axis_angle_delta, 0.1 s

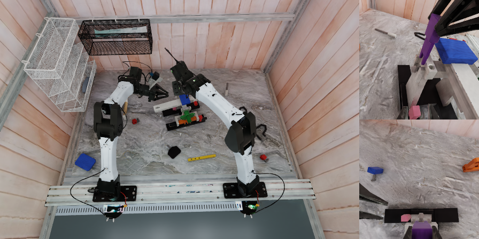R 461 -18 213, 62 15 -77, 22 -97 -2, 19. L 466 60 147, -5 -96 -29, -96 -3 27, 20. Camera -148 -5 966, 49 0 -87, -2 -100 -1

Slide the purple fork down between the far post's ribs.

right position: -0.3 -0.2 -1.0; rotation: -0.99 0.14 0.00 1.1; gripper: 0.0
left position: -0.1 -0.1 -1.2; rotation: 0.32 0.95 0.00 1.7; gripper: 2.0
